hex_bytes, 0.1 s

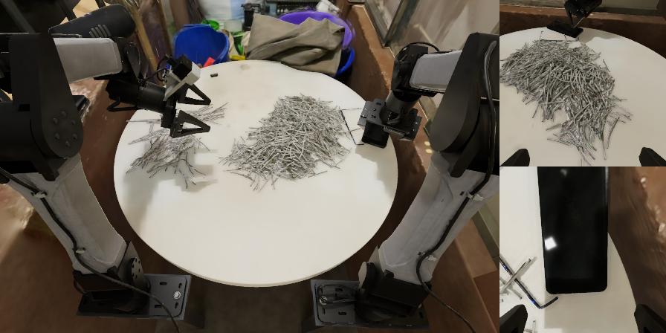R 357 516 488, 20 93 30, 88 -4 -48, 89. L -111 404 442, 89 45 6, 7 -1 -100, 90. Camera 578, -1 81 58, 100 2 0

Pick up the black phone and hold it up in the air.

7F380B8278027F87FF073800800800800800800045
